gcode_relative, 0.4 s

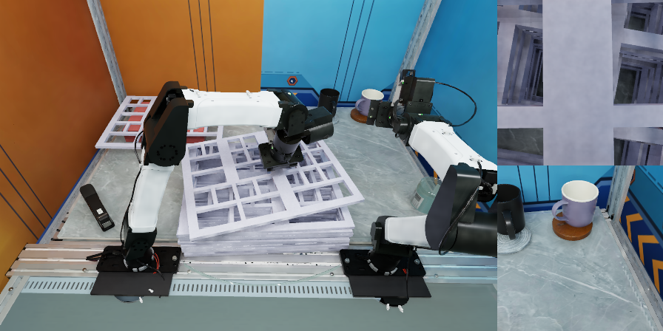R 334 -369 242, 89 -23 -39, -23 -97 4, 93. L 211 -39 142, 44 8 -89, 25 -97 4, 32. Camera -385 33 676, 74 0 -67, 1 -100 1

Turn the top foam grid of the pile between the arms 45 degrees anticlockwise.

T2 G91 G1 X13.6 Y12.9 Z-1.4 A0.1 B0.0 C14.2 S0.0
